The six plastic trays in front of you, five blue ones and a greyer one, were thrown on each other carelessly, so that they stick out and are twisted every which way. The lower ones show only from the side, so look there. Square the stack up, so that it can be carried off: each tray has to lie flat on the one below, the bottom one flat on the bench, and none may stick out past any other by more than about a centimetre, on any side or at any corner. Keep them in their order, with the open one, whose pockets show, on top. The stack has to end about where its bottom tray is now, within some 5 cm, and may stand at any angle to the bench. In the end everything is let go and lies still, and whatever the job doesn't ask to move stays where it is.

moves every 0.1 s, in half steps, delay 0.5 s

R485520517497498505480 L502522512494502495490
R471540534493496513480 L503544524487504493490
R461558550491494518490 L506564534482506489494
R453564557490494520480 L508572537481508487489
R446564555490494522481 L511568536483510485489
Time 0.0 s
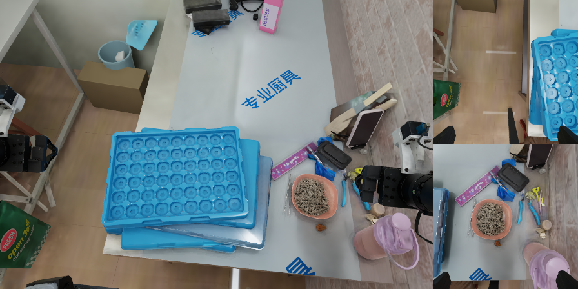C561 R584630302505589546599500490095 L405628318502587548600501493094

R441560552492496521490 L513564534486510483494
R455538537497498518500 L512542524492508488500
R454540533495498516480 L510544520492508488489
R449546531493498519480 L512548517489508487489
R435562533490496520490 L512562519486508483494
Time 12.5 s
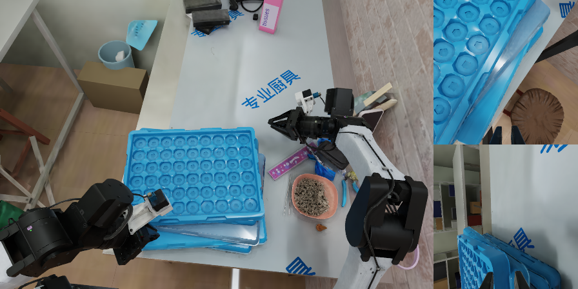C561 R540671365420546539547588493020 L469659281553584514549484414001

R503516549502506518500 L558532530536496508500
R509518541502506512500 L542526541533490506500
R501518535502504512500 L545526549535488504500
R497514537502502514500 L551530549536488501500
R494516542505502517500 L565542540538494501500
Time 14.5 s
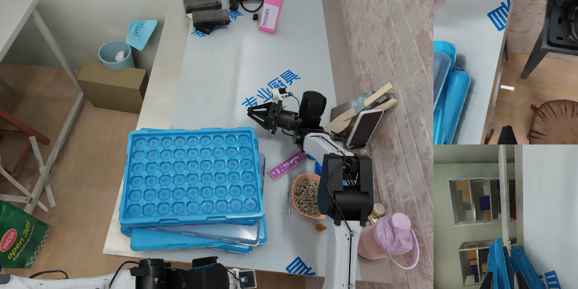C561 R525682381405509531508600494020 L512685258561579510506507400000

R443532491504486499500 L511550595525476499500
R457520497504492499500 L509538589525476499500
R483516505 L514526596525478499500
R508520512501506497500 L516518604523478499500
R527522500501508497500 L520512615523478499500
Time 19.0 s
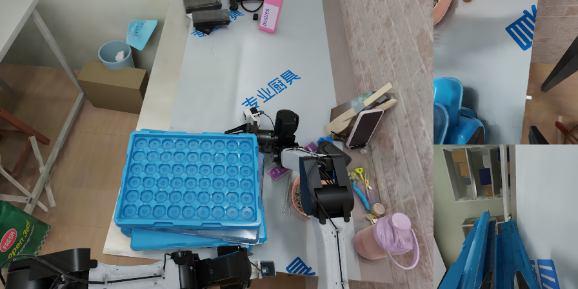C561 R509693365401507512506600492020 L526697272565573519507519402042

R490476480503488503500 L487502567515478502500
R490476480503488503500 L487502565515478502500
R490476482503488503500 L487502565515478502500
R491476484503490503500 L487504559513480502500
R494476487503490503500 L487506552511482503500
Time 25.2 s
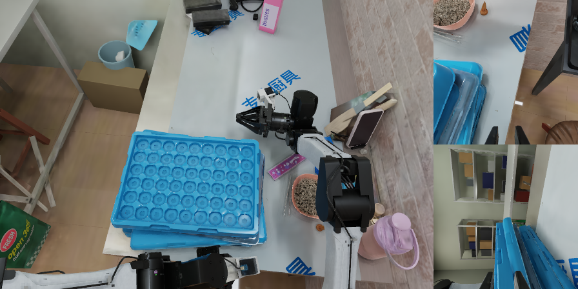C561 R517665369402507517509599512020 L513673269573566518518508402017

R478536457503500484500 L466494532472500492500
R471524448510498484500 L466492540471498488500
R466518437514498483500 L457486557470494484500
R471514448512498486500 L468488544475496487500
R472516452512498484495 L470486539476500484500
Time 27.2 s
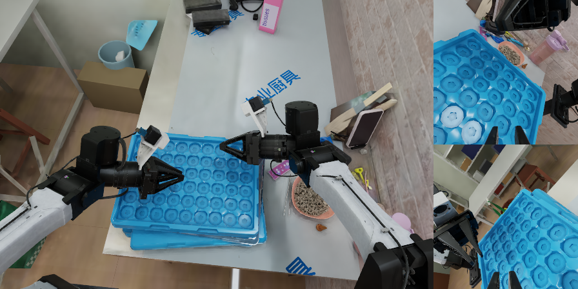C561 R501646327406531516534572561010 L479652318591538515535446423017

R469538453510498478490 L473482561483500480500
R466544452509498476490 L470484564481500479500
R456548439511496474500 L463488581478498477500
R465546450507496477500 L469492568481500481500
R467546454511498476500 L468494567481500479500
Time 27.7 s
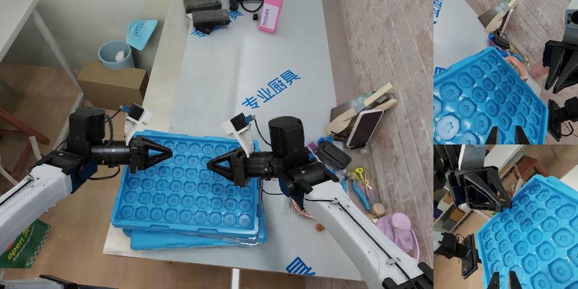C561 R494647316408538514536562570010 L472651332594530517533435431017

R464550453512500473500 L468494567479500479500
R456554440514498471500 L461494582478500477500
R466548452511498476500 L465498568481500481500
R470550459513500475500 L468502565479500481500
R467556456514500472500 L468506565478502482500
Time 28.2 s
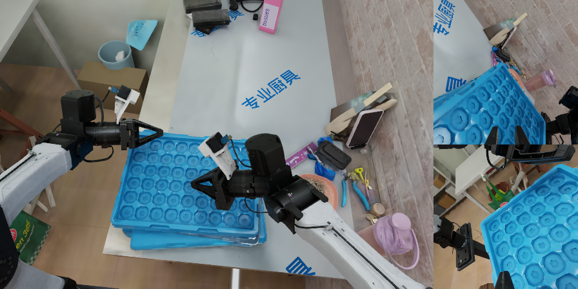C561 R485648305412545514538550578000 L466650344596522518528425440017

R457560444518498469500 L464508578475502481500
R467554454513498475500 L466512565478500484500
R471558461515502474500 L471522560477502486500
R467564462519502473500 L476530558474502485500
R458572454522500470500 L475536569474502485500
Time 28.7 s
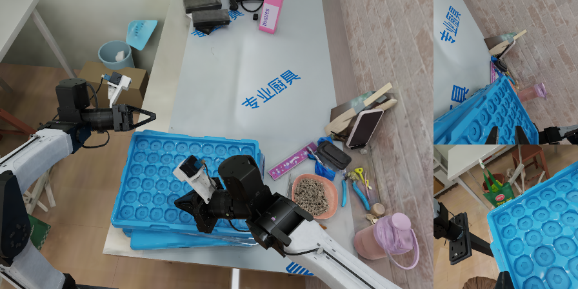C561 R476651294416553515538536585000 L460650357597514519522416450017

R465570463516500472500 L475536554477502486500
R466580477518502471500 L480546548476502489500
R462584480521502473500 L487550544476502489500
R452586475525500471500 L492560549473502488500
R459566482521500479500 L492554536476502491500
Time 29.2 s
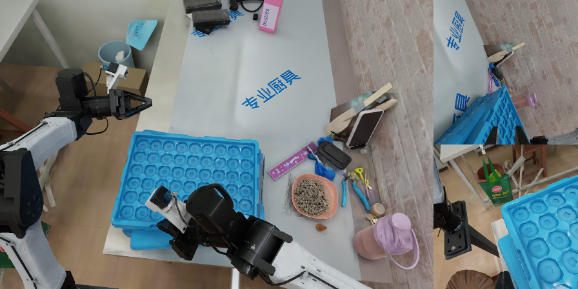C561 R467654280421559517535522591000 L456654370598508519515409461017

R458564492523500480500 L498560526474502491500
R454564502528502481500 L502562520474502491500
R445578498531500478500 L507572523474502489500
R456570495524500482500 L503564518477502493500
R462574499524500482500 L509568510474502491500
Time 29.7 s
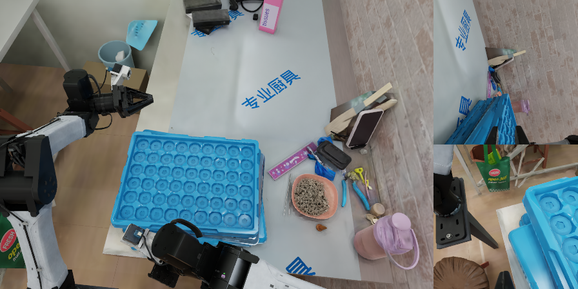C561 R459667271430569519532507594000 L455664379598505519509403476017

R460572506526500483500 L518566505474502491500
R453576504528498483500 L522568504476502491500
R467586508520498485500 L539572492481508493500
R485580519513502489500 L547564483488514495500
R494570527509504495500 L551548482495516497500
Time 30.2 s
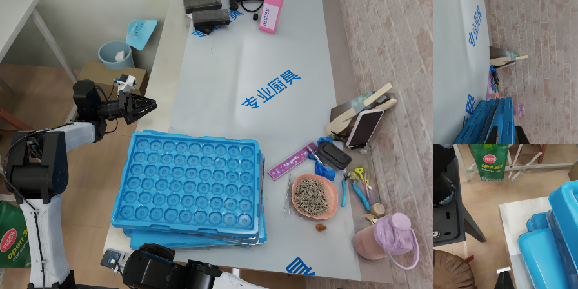C561 R453677268437573526529491595000 L455674381598503519504400492017

R498560521507504496500 L539536485499514498500
R507562521505504494500 L533530483500512500500
R511564522503504491500 L525530486498512501500
R512562519503504491500 L523530486496510501500
R512562517501504491500 L523532486496510501500
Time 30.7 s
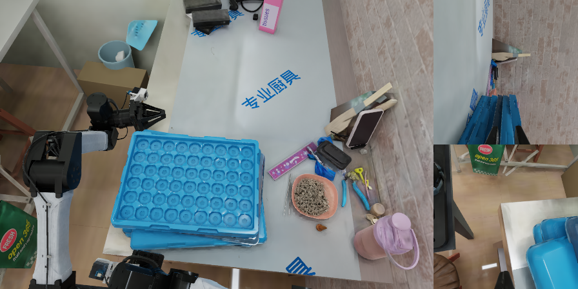C561 R446686268439573532525480595000 L464684379599500512500400502017

R512560513501504489500 L521534487496510501500
R514560512501504489500 L518534490496508501500
R514560510501504489500 L516534491496508501500
R514560510501504489500 L514536491494508502500
R516560510501504489500 L514538491494508500500
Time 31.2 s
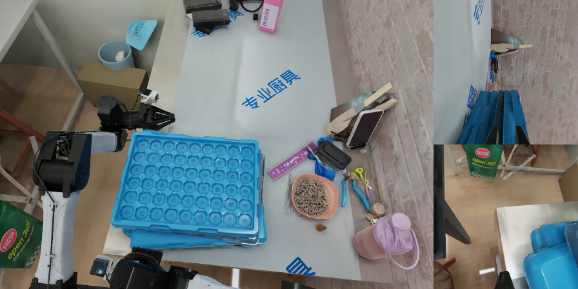C561 R445688270438572533526479594000 L469684376600500506500400500017

R516560510499504490500 L509538495494506500500
R518558509499504490500 L503536497494504500500
R515556508498504488500 L499530498494504502500
R516554505498504488500 L500526500
R516554505498502488500 L498526501
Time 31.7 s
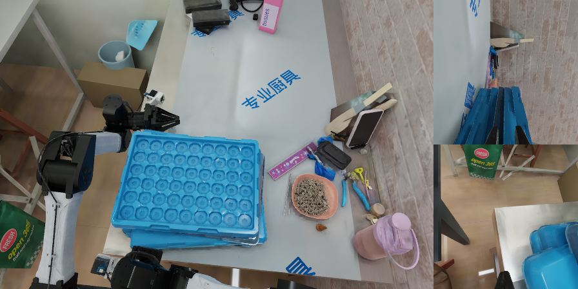C561 R445689271438571533526479594000 L472684374600500502500400500017

R514546506499502490500 L498524501
R510528505500502494500 L498522501
R503508503 L499522498
R498496501 L497516499
R498496501 L498506501
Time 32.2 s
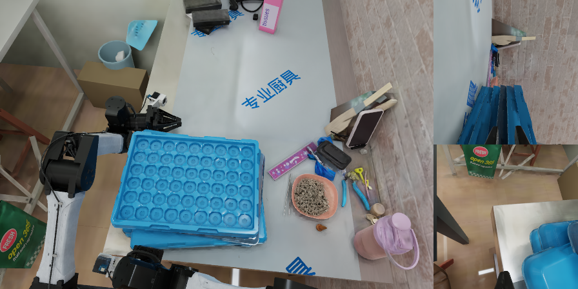C561 R446693272440573533526479594000 L473686374600500501500400501017

hold
hold
hold
hold
hold
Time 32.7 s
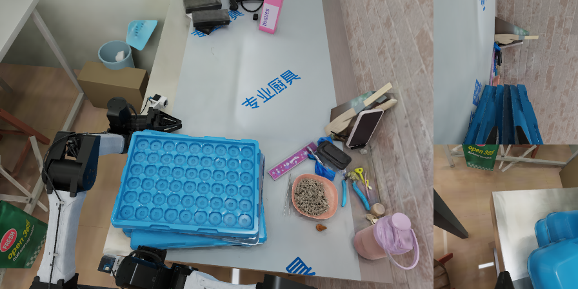C561 R447697272442574533526478594000 L473689373600501500501400503017

R499500517502502499500 L497496490
R496502535503504501500 L493496479502502499500
R492508555504506501500 L489496472
R485514572504506501500 L487490466
R475514567503504503514 L486480469
R470510558504502505512 L484476469
R473500555504504507529 L480476469504498499500
R477494553504506507520 L480476469
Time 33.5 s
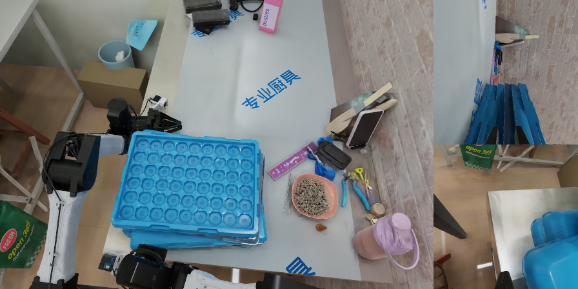C561 R448698276444575535528477593000 L473691372600501499501400504017

R484488549506508506522 L484476476
R488486550506510506512 L489476487
R497486556508514504507 L495478483502504499500
R501488565510518505500 L497480478499508498500
R503488562509518503500 L497480478499508498500
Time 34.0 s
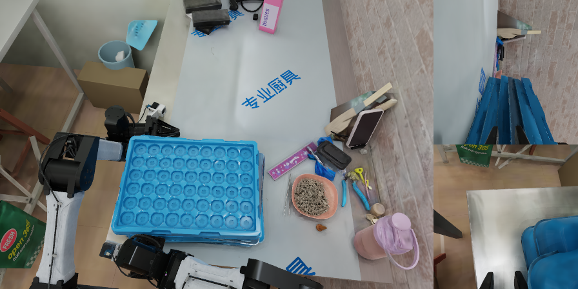C561 R444703281444575534525477594030 L471692366600501500501400503017

R505488561509518503500 L495480478497508499500
R505488561509516503500 L496488480498506501500
R502488554509514503500 L497490484496506501500
R500488546508512504500 L496490487
R501490542505510503500 L496490489496502501500
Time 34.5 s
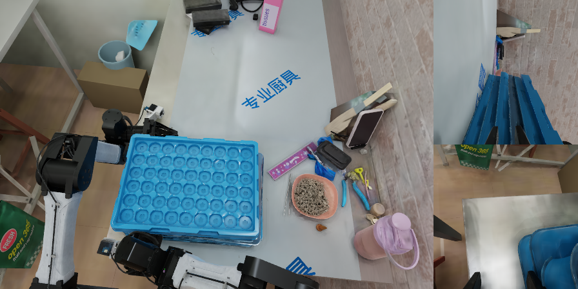C561 R443703282443575534526477594042 L470691365600500500500400501017

R499490536505510503500 L495486491
R497490530503508503500 L495486491
R495490525501506502500 L494484494
R495490523501506502500 L494482494496500499500
R495490525501506502500 L494482494
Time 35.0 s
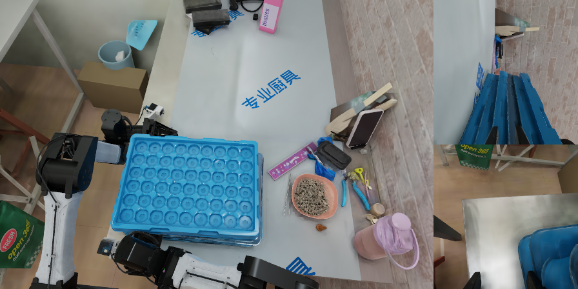C561 R443703282443575534526477594042 L470691365600500499500400500017

R495490525503506503500 L494482494
R495490525503506503500 L494484494
R495490525503506503500 L496484493
R495490525503506503500 L496486495
R497492524503506501500 L499486496
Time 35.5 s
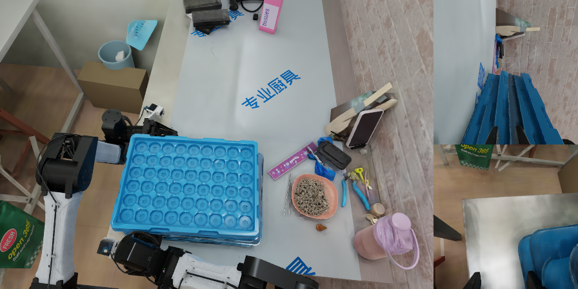C561 R443703282443575534525477594042 L470691365600500499500400501017

R499494523503506501500 L501486496
R499492523503506501500 L503488495
R498494521503506503500 L503490495
R499492523503506503500 L503492497
R499494523503506503500 L503496497
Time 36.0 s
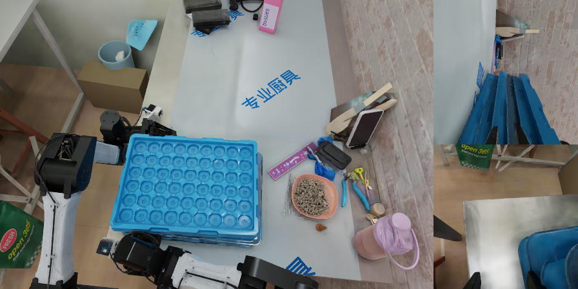C561 R443702282443575533525477594042 L469691365600500501500400504017

R498494521503506503500 L503496497
R500494521503506503500 L501496497
R500494521503506503500 L501496497
R500494521503506503500
R500494521503506503500
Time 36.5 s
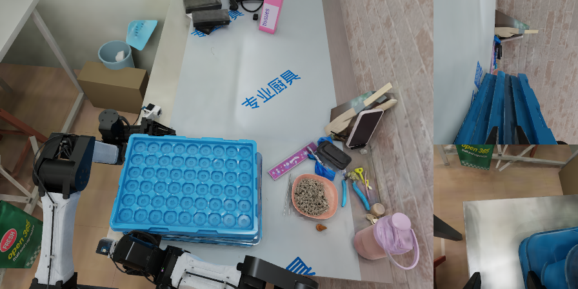C561 R442702282443575533525477594042 L469689365600500500500400503017

R500494521503506503500
R500494521503506503500
R500494521503506503500
R499494498503502501500
R499496477500500500500 L500500500500500500500
R494482468501502502487 L499500503
R492468461501502502487 L500500506
R497450451499500503479 L492490536502492499500
R503434444499498503486 L485480566504488501500
R502430441497494503492 L482478575504486499500
R519420440494498506500 L470486570498478501500
R540424439490502503500 L453502559490474503500
R549434443488504502500 L449514552485472505500
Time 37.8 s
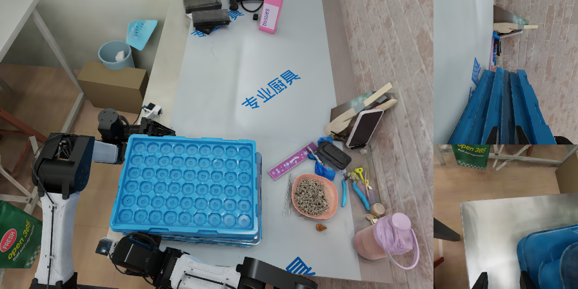C561 R443701282445575537529475593020 L469687364600500496500400500017

R564442442485506500500 L442502550494468506500
R574452443485510500500 L439492546500466508500
R583460443482510497500 L439494544505466509500
R584456446483512499500 L436498543506464511500
R584452453484512501500 L435506539504464513500
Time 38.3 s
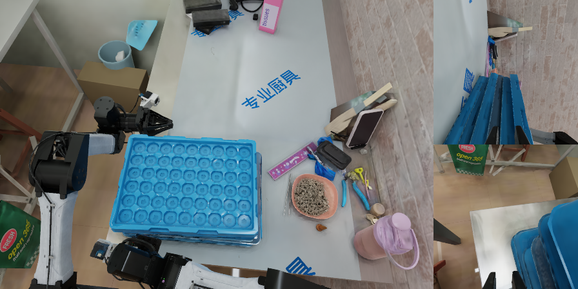C561 R446687279443572539533476591016 L465682371600500499500400497017

R589456455484512501500 L434510536501462516500
R567476460485508498500 L451518532498468513500
R570482470485508498494 L451520526499470517500
R576486476484510497494 L450524520500470519500
R593480481482514497500 L440522517500468521500
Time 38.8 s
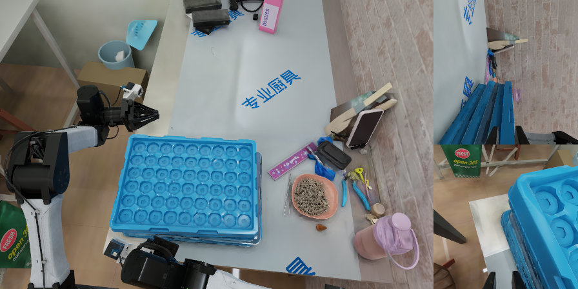C561 R459674275444572542544483588016 L454674374599503511504401489017

R574478481485510500500 L447520517500470519500
R576484487485510500500 L446522515501470523494
R581496491485512498500 L446526509500470525494
R594500500482514497500 L440528504499470530500
R572500490485508498500 L447528506498474526500
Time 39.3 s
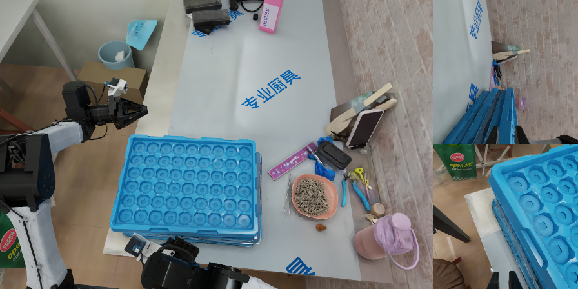C561 R470667275446572544552488585010 L447671374598507520510402485017

R568502489484506501500 L446530502498474528500
R570510490481506500500 L446536496496476528500
R584512501481510500500 L440536489498474532500
R564510490484506501500 L446536496496478528500
R561510487482504503500 L447536492497478530500
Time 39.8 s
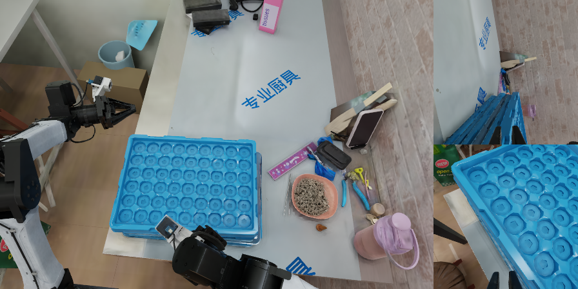C561 R484660282450571550564492576010 L439666373594514531521404480011

R562516491482504502500 L450540486496480533500
R576516501480510502500 L445544479496478535500
R555516489484504501500 L450540486495480531500
R552518486484502503489 L452544481496482533494
R556522491484502503489 L455550476494484535494
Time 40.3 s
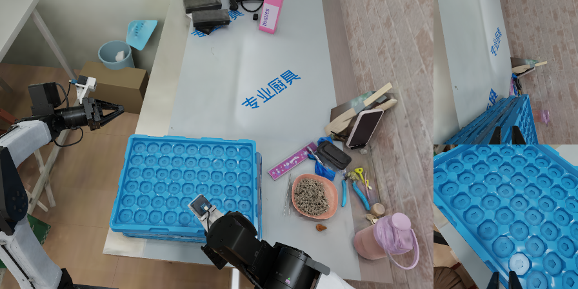C561 R497657288454571553573496569010 L433664370590522539533409476011

R570522501483506505500 L454556468493484538500
R549520491487500504500 L459552475492484534505
R542522487485498505500 L462556474492486536500
R543526489485498505500 L463562470493486538500
R557526501483504507500 L463566461492486542500
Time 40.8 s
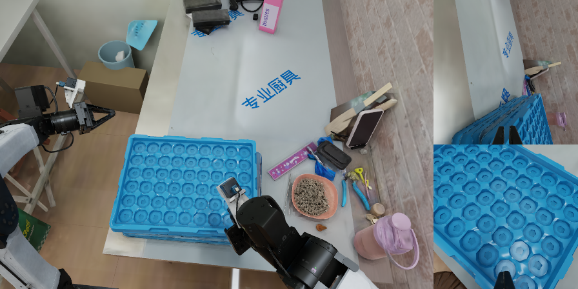C561 R513656297461572557584502555000 L427665364583533545547416475001

R539524492485500507500 L465560469491486537500
R531528490486498509500 L465558469492488540500
R531534492487500511500 L468564464492488542500
R545542503485506511500 L469572453491490545500
R524534497488500510500 L472564465491490537500
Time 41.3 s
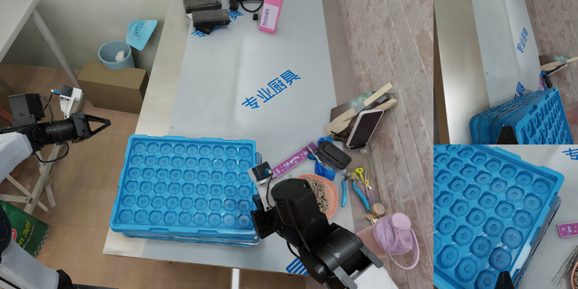C561 R527657304468574560590505543000 L425668358576543549559424474001

R509542503489498512500 L473562469491492538500
R507552508490498514500 L478564463490492543500
R516566518488504514500 L481568452492492547500
R513576521488506516500 L484566448492492549500
R499576523491506518500 L481564454495492550500
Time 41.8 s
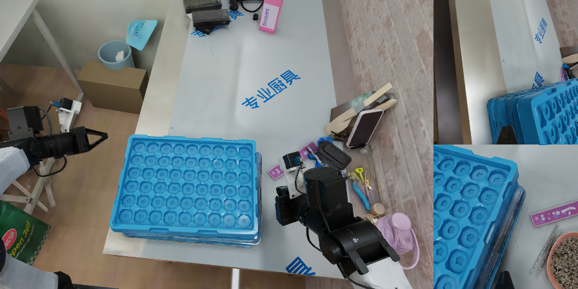C561 R541661309475576560595509528000 L423672350566554552572436474001

R493576525493506519500 L480564456495492550500
R484552516497502518500 L475554472494492542500
R482554516497504518500 L475552472494492542500
R479558519497506518500 L476552470494492542500
R481566519495506518500 L480554462494492542500
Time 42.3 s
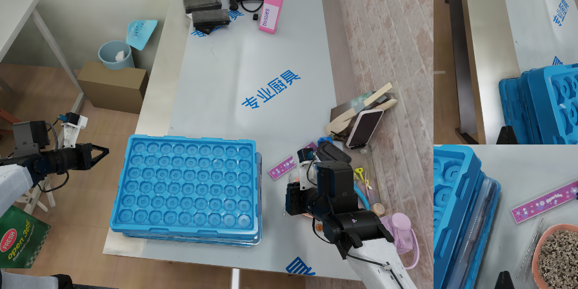C561 R549673315479579557598514517000 L424678340555565552583450474001

R470570505495502516500 L484566476494492533500
R457558497500498515500 L485572492494490527500
R450548493502494512500 L488576502492490521500
R449542491501492510500 L489574506493488517500
R453532490500492508500 L485564507492486515500
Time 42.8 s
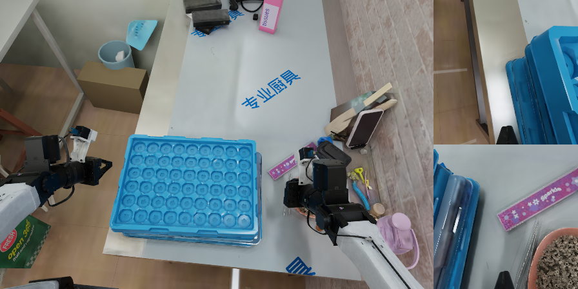C561 R552687322481581556598519507000 L427684332544573552590467472001

R458528486500492508500 L483556505492486515500
R461526483498492507500 L482550508492488513500
R462526480498492507500 L481550506492488513500
R462528478496492508500 L482552502490488514500
R463528476495492506500 L482554497490488514500
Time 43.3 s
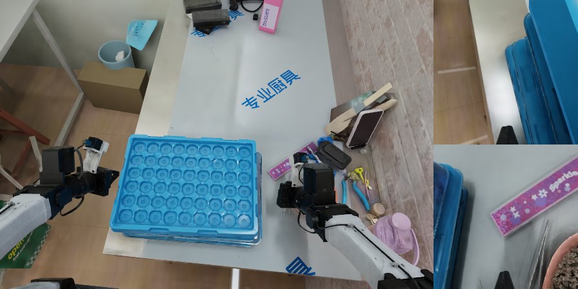C561 R550695323480580557598521505000 L430692330541575552591471470001

R463530476495492506500 L482552497490488514500
R465526475495492506500 L479550498490488514500
R467520475495492506500 L477544499490488514500
R469514476495492506500 L477540499490488514500
R469512476494492506500 L476538497489488512500
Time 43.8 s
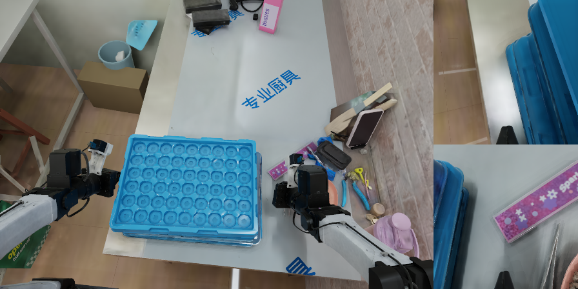C561 R548698324479579558597522505000 L431694331540574554591472470001

R471514474494492506500 L475540495487488512500
R470514472494490506500 L475540495487490512500
R475512474494492506500 L475540495487490512500
R484506484495494504500 L478532496489490512500
R489500493 L481518500495492510500
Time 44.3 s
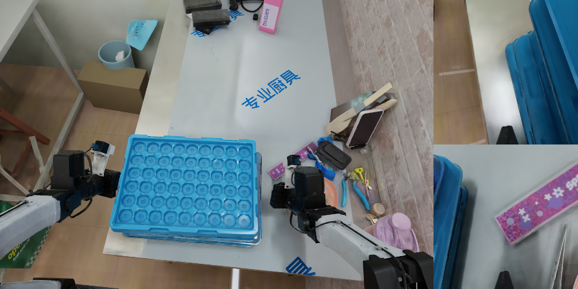C561 R547699325480578559597522505000 L431696332540574554591472470001

R492498496 L487510500496494508500
R495498497 L493506498
R497498497 L497504499
hold
hold
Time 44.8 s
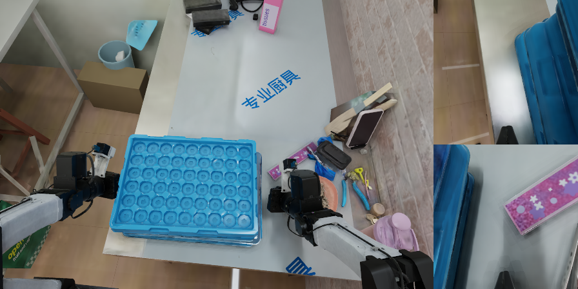C561 R544701322477579557597523507000 L429700331535577552593474475001

R501496502 L503496501
R501494504 L503496503
R501494504 L503496503
R501494504 L503494503
R499494504 L501494504
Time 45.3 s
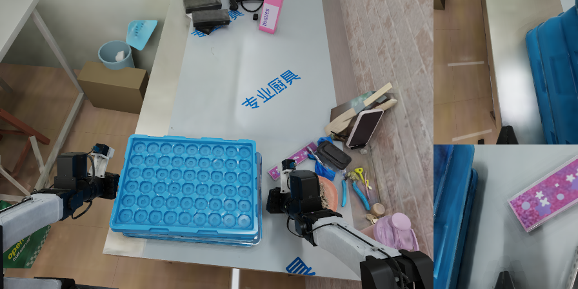C561 R544702321476580555597524508000 L428701331532579552594476477001

R501496504 L501496504
R501498504 L501496502
R501498504
R501498504
R479498507 L521500500
R461500508 L535500497
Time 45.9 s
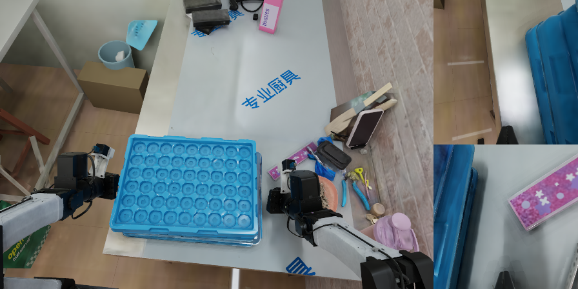C561 R544702321476580555597524508000 L428701331533579552594476477001

R461500510 L533500498
R476504510502504499540 L520498502503496501540
R486506509500506500540 L510498505503496501540
R478504509501502504529 L517496501503500497524
R467502508502496508505 L523496499505504494500
R465502509503494510500 L525494499504506492500
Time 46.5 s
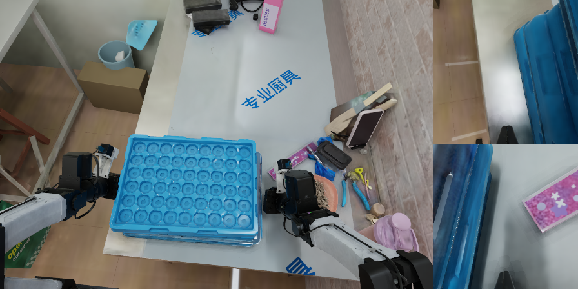C561 R539700321474579555596524511000 L433701330535579550593475475001

R463500509504492511500 L530494497503508491500
R461500508504490511500 L536494495503512489500
R461500508502490512500 L536494495503512489500
R463500508502492512500 L536494495503512489500
R470500505501494510500 L530494497503510491500
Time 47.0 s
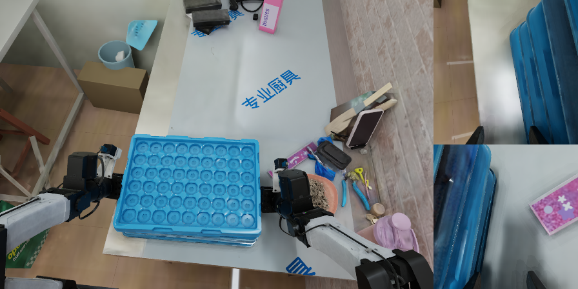C561 R538700322476579556597523509042 L433701330532580551594476477043

R477502505500496508500 L525494499504508492500
R483502505500498506500 L519496500505504494500
R489504504499500503500 L513496500503502497500
R489504504 L513496500503502497500
R489504504 L513496500503504495500
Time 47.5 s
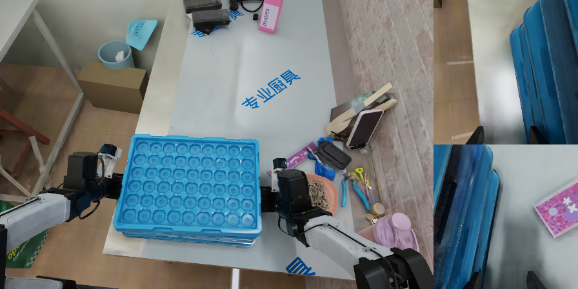C561 R538701322476579556597524508042 L433701330532580551594477477043

R489504504 L515496500503504495500
R487504504 L515496500503504495500
R489504504 L515496500503504495500
R489502504 L515496500503504495500
R486500502 L513496500503504495500
R486500502 L513496500503504495500
R486498502 L513496500503504497500
R486498502 L513496500503504495500
R485498500501496504500 L513496500503504495500
R485498500501496504500 L513496500503504495500
R485498500501496504500 L513496500
R485498500501496504500 L513496500
R500498500501498502500 L498496501501502497500
R515496500500500500500 L484498503500500500500
R534472496500498500480 L468476506502500499480
R552448492502496499480 L451456509501498497480
R553442502501498504486 L444430503504502501486
R548448512502498506500 L440414496507502508500
R535472512494498508500 L448416481504506511500
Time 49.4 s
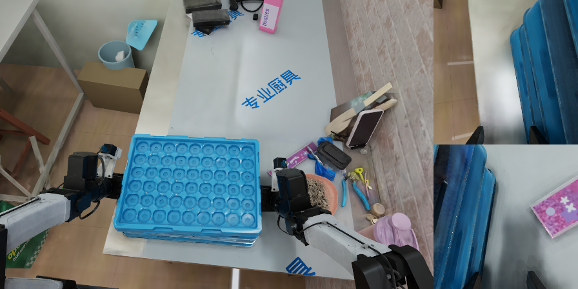C561 R538701322477580556597524507038 L433701330533579551594476477039

R530486509491498511500 L456424466500508515500
R527490512490498514500 L459430456497508516500
R524494517490498516500 L462432451497510516500
R522500510492498513500 L464450459496506514500
R521496514492498515500 L473452454497508516495
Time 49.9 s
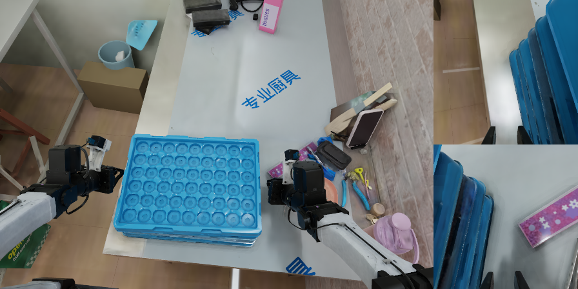C561 R543691326472576559595529508020 L429687333538574556592474472021

R523490520493498519500 L485452446497510516495
R526482530492500521500 L492438442499512517500
R525488519493500517500 L492448454500508515500
R521488519492500521500 L509464449500512515500
R519488519491500524500 L526482442497514516500
